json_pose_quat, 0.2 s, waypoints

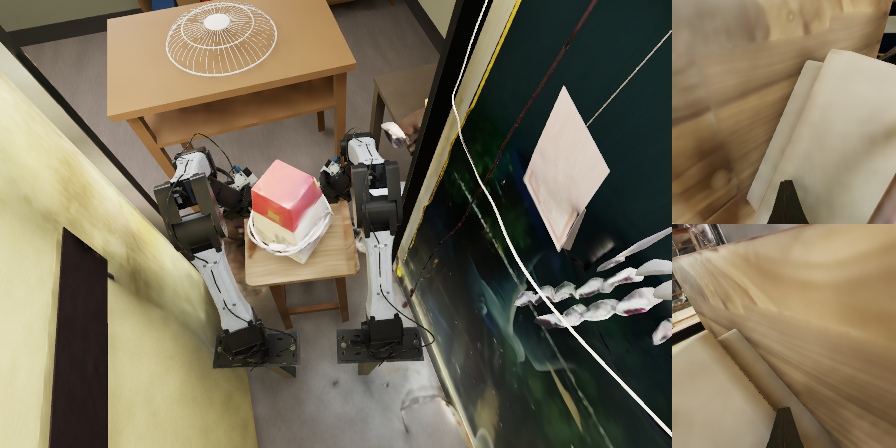R 398 -2 29, -22 69 -69, -11 -72 -69, 0. L 355 155 50, -9 -68 -73, 1 -73 68, 0. Camera -133 -47 913, 46 -1 -89, -3 -100 -1
{"right": {"position": [0.398, -0.002, 0.029], "rotation": [0.375, -0.919, 0.012, 0.123], "gripper": 0.000}, "left": {"position": [0.355, 0.155, 0.050], "rotation": [0.365, 0.930, -0.013, -0.044], "gripper": 0.000}}

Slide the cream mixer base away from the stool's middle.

{"right": {"position": [0.393, -0.003, 0.035], "rotation": [0.376, -0.917, -0.016, 0.128]}, "left": {"position": [0.351, 0.155, 0.052], "rotation": [0.371, 0.927, 0.012, -0.053]}}
